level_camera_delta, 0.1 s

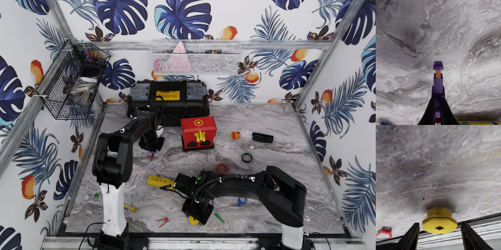R 24 872 227, -14 96 -24, 86 0 -51, 56. L -163 845 521, -1 100 3, 96 2 -27, 8. Camera 900, 0 78 63, 100 0 0

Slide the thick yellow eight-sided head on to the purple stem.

R500504500500500500499 L500500500500500500492
